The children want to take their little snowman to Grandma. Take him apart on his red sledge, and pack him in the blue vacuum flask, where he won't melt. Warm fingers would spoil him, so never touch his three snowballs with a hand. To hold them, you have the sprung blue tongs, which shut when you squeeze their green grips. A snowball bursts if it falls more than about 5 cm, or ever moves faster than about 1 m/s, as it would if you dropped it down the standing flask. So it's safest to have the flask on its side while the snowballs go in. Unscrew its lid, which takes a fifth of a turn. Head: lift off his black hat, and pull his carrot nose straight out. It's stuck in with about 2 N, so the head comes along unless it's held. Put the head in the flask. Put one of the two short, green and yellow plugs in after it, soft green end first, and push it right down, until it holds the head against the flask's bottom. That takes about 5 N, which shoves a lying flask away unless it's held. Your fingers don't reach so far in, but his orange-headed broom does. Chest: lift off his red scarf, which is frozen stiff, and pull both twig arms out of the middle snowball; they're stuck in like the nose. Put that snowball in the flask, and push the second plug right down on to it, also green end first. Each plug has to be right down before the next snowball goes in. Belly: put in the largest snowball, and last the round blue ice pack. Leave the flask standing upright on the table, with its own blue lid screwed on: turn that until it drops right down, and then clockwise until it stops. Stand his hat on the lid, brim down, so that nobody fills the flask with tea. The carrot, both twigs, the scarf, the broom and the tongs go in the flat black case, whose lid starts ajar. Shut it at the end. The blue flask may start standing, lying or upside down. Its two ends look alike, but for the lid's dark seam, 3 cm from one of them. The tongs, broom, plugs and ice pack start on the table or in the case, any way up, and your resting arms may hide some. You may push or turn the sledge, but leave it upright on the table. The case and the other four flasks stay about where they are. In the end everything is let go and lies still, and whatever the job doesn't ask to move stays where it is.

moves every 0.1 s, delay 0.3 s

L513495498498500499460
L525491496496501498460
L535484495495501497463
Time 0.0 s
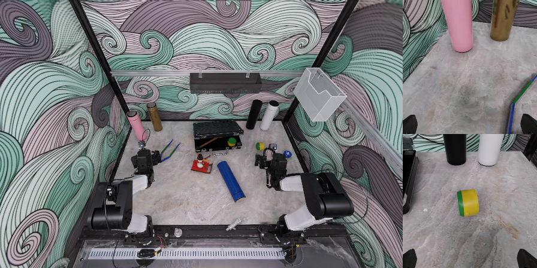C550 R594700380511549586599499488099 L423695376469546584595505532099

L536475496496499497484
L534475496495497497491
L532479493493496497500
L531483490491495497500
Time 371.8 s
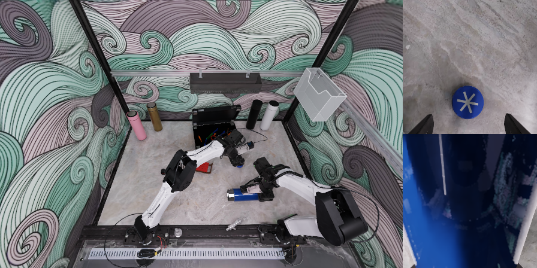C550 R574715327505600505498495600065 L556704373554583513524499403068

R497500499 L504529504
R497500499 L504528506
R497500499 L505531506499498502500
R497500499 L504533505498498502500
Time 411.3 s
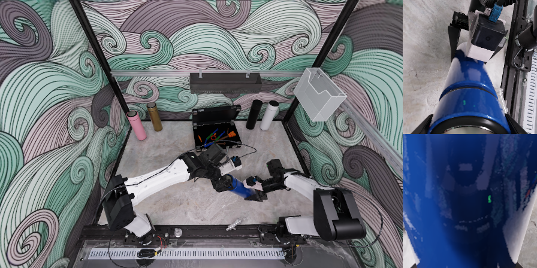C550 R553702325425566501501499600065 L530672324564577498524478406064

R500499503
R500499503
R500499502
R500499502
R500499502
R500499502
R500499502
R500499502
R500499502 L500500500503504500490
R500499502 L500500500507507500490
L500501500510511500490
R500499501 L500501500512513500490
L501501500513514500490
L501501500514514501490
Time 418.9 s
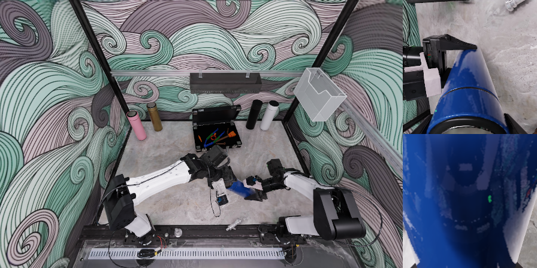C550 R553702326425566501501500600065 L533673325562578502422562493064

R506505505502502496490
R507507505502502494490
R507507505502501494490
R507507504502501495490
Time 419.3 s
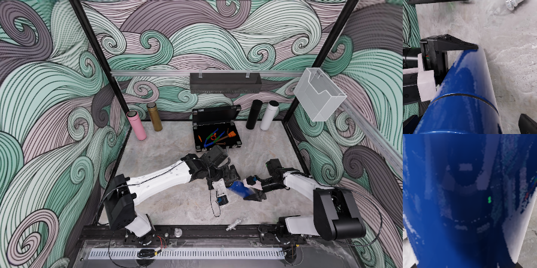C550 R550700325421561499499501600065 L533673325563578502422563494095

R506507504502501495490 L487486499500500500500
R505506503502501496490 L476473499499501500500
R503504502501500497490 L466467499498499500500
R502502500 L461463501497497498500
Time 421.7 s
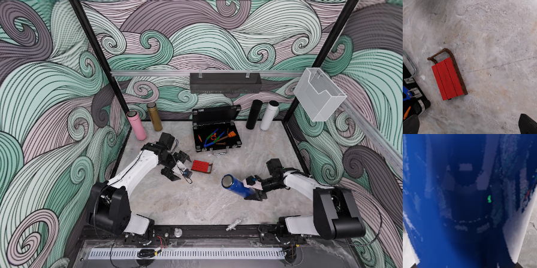C550 R552702326424566500500500600065 L477687349549587509449537423095

L467515510485483500500
L467514512486483500500
L466513514487483500500
L465513513487483501500
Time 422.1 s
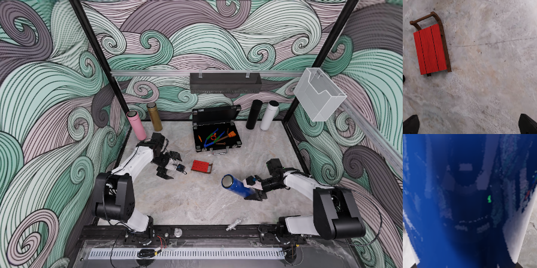C550 R552702326424566500500500600065 L466695353546589506463525410095

L467512512487484501500
L475507507490487502500
L479506505491489502500
L482504502491490501500
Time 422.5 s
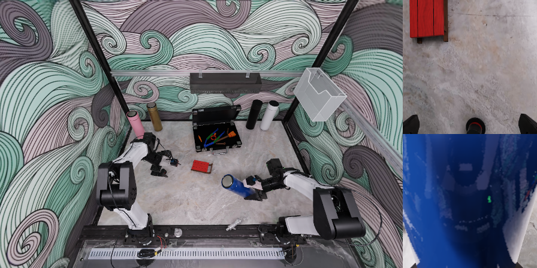C550 R552702326424566500500500600065 L454701359545589504480515403095

L481505504491491501500
L483505503491491501500
L487503500492493501500
L489501499493494501500
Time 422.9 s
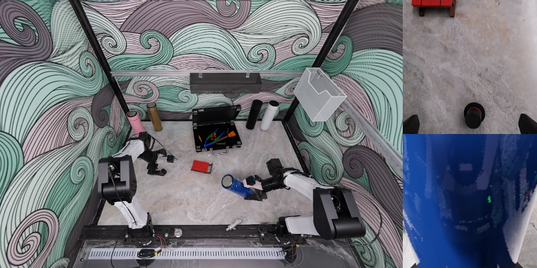C550 R552702326424566500500500600065 L448703362543590504489510401095

L490501498493495500500
L489501499493494500500
L489502498493494500500
L490502498493494501500
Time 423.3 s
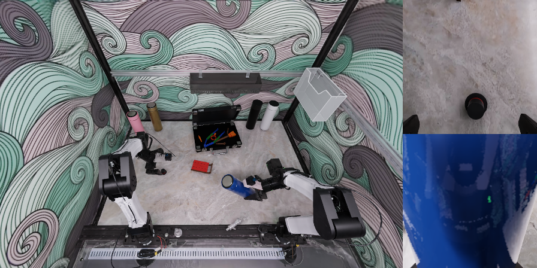C550 R552702326424566500500500600065 L445705363542591503494506400095

L492500497494496500500
L495499497495497500500
L496498496495498500500
L497498495496498500500
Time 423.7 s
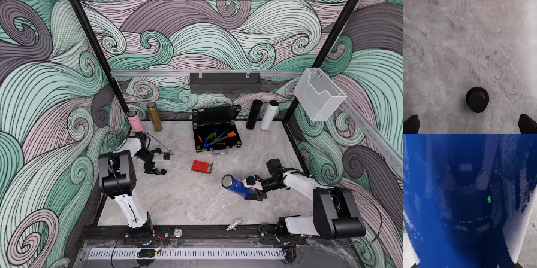C550 R552702326424566500500500600065 L443706364542591502498504400095

L497498495496498500500
L498498495496498500500
L498498496496498500500
L498499497
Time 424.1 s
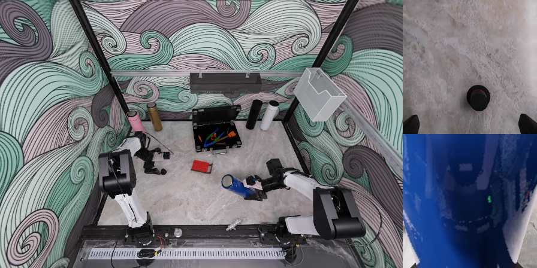C550 R552702326424566500500500600065 L443706364542591502498503400095

L499500498
L500501498
hold
hold
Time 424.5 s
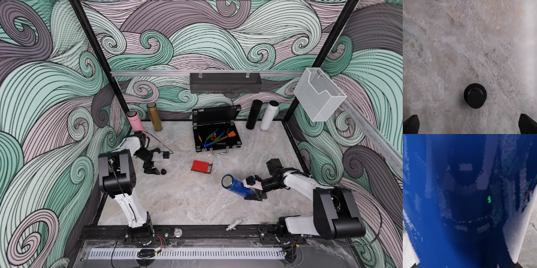C550 R552702326424565500500500600065 L442706363542591500500500400095

hold
R486498500500500503490 L504509499500501500460
R473496501500499505490 L507518497500501500460
R461494502500499508490 L509526497500501500466
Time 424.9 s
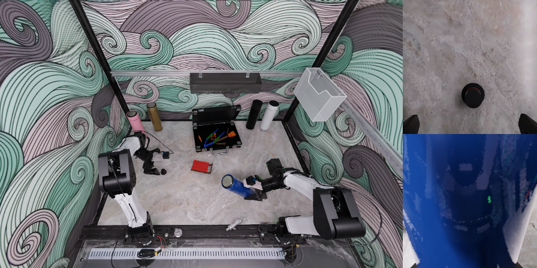C550 R552702326424565500500500600065 L442706363542591499500499400095

R456493502499500509490 L511532496500501500487
R456492505499502510490 L510528499501501500494
R455490509500502511490 L509524502
R454489511501503512490 L506515504503501500500
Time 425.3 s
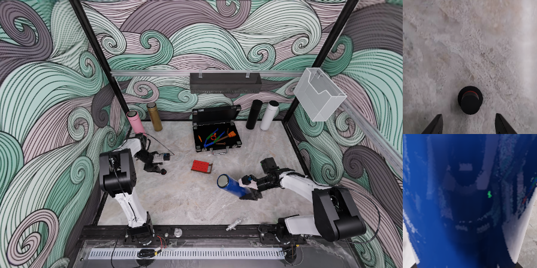C550 R543701325421562496496502600065 L443711361542591497500497400044

R453490512501503512490 L504509503
R452489512503503512490 L503505501
R451487515504503512490 L503504499
R451485516506503513490 L503504498
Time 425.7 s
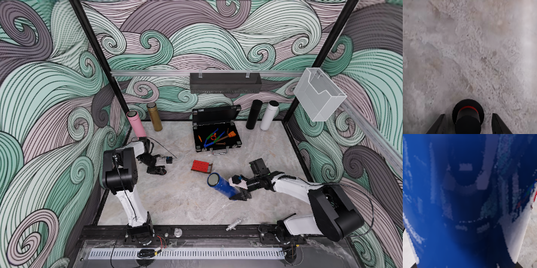C550 R530700325417555492495506600065 L445716362542591498500498400044

R450483518507504514490 L504504498
R448480521509504515490 L503503498
R446476524511505516490 L503502499
R444474527512506517490
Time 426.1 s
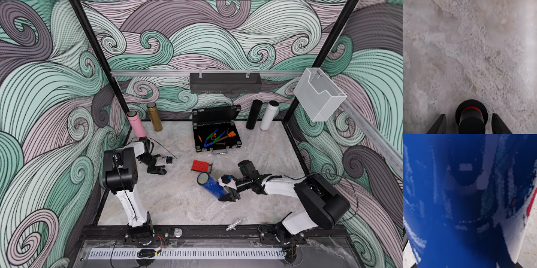C550 R517701323414549486492513599065 L445717362542591499500499400044

R444474527513507518490
R444475526513507518490
R444475525513508518490
R444474525513509519490
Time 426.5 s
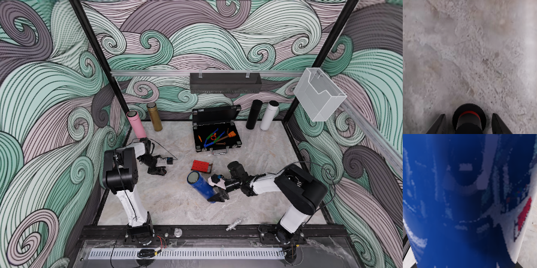C550 R503701324411541482488517598065 L445718362542591499499499400044

R445473525513509520490
R445473525512509520490
R446473524512510521490
R446471523512510521490
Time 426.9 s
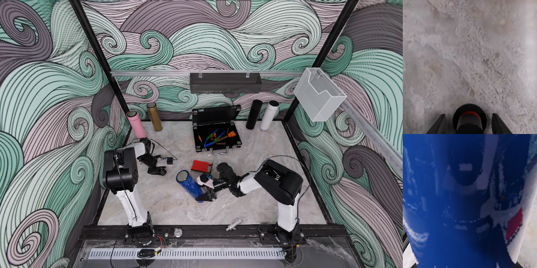C550 R488703325408534480484517597065 L445718362542591499499499400044

R446471522511510522490
R448470521510510522490
R453471521509511521490
R463470519509512519490
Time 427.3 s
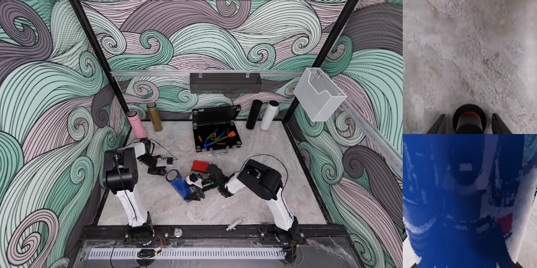C550 R474705326406526478481515597065 L445718362542591499499499400044

R469471518508512518490
R473473518508512517490
R475473518508512516490
R479474517507512515490
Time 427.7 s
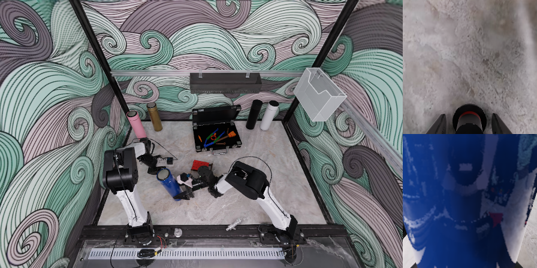C550 R463706328405519477479513597065 L445718362542591499499499400044

R483474516507512514490
R487477516507512513490
R490480515507512513490
R491483515507513512490
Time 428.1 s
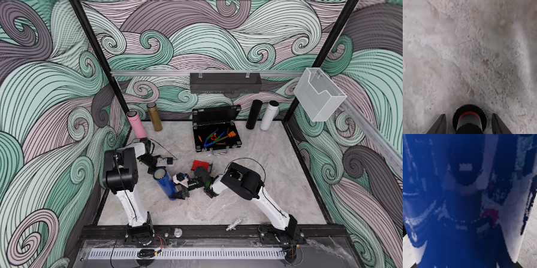C550 R458706328404515477478512597065 L445718362542591499499499400044

R491485515507513512490
R492486514506512511490
R493485514505512510490
R494485514505512509490
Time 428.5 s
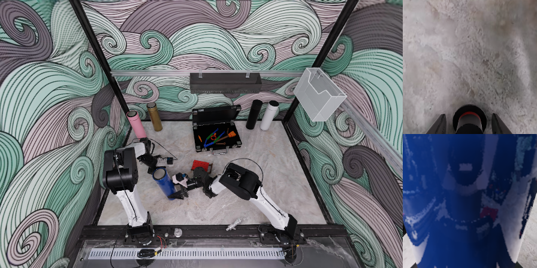C550 R457706328404513477478510597065 L446718362542591499499499400044

R494485514504512508490
R494485514504512508490
R494485514504513508490
R494485514504512508490
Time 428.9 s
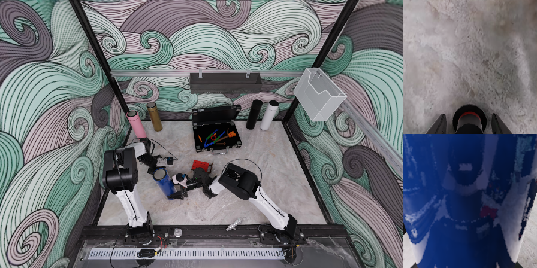C550 R456706328403511477478509597065 L446718362542591499499499400044

R495486514504511508490
R497486513504509507490
R498486512504508506490
R499486510504506506490
R499487507503504505490
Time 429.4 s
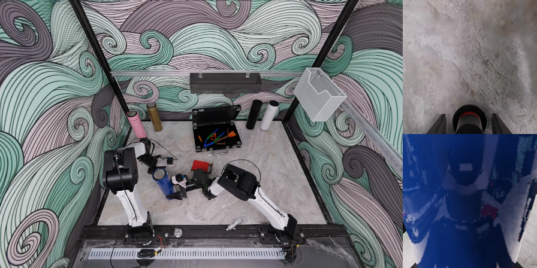C550 R455706329402510482483508598065 L446718362542591499499499400044

R500490503503502504490
R500493501
R501496500
R501498500
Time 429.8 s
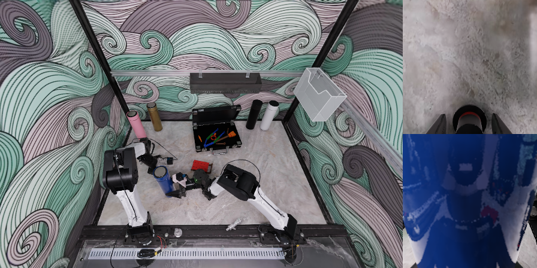C550 R455704332401506488488505599065 L446718362542591499499499400044

R501499499
hold
hold
R501502500
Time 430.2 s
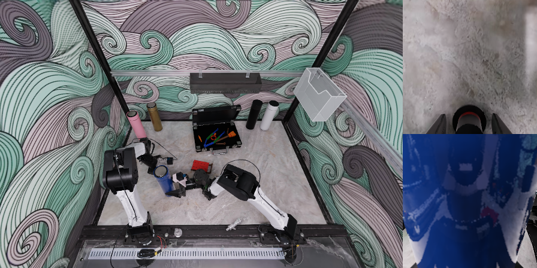C550 R455703332401505488488504599065 L446718362542591499499499400044

R501505499
R500506499
R500509499
R500512500
R500515500
R500517500
R499515500
R499511500
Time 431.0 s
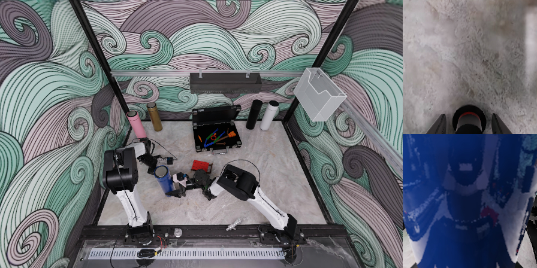C550 R455704332401505488488504599065 L446718362542591499499499400044

R498507501
R498506501
R498506501
R498506501
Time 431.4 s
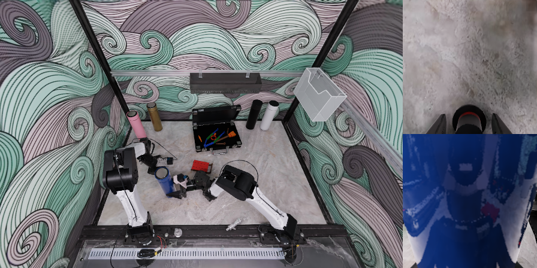C550 R455706332401505488488504599065 L446718362542591499499499400044

R498506501
R498506501
R499506500
R500506500
